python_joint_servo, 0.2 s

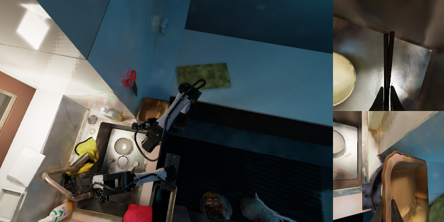R joints 62 86 72 -84 39 58, 198 -47 174, 51 -38 -77, 0 -90 44, 9. L joints 18 146 95 -36 -25 -91, 411 408 -115, -7 43 -90, 94 33 8, 8. Camera 55 106 1088, 6 -26 -96, -98 -21 0
right.servo_j([1.085, 1.500, 1.261, -1.468, 0.684, 1.012])
right.gripper.move(0.009)
left.servo_j([0.310, 2.542, 1.655, -0.623, -0.436, -1.596])
left.gripper.move(0.008)

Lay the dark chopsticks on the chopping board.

right.servo_j([1.099, 1.488, 1.302, -1.495, 0.740, 1.004])
right.gripper.move(0.000)
left.servo_j([0.307, 2.499, 1.633, -0.618, -0.425, -1.601])
left.gripper.move(0.000)
